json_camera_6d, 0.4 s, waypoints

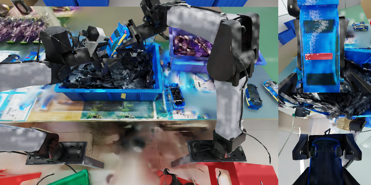R -84 -181 490, -91 42 -3, 41 87 -27, 50. L -100 -165 511, 87 -31 38, 42 87 -25, 91. Camera 556, 1 -54 -84
{"right": {"position": [-0.084, -0.181, 0.490], "rotation": [0.087, 0.253, 0.964, 0.413, 0.871, -0.266], "gripper": 0.050}, "left": {"position": [-0.100, -0.165, 0.511], "rotation": [0.255, -0.379, -0.890, 0.416, 0.873, -0.253], "gripper": 0.091}}

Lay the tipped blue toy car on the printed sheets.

{"right": {"position": [-0.084, -0.181, 0.490], "rotation": [0.088, 0.252, 0.964, 0.412, 0.871, -0.266], "gripper": 0.008}, "left": {"position": [-0.100, -0.166, 0.511], "rotation": [0.255, -0.379, -0.890, 0.416, 0.873, -0.253], "gripper": 0.031}}
